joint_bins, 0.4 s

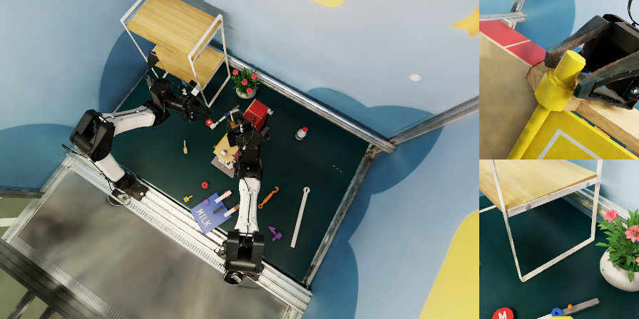R joints 28 103 73 11 -25 -8, 445 4 223, 57 76 -32, 80 -60 0, 41. L joints -5 107 59 41 70 -22, 419 109 204, 24 -97 -3, -85 -22 48, 30. Camera 183 -180 1007, 18 11 -98, 53 -84 1

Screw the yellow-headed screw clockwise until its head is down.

113 150 162 93 72 95 116 128 128 128 128 128 128 84
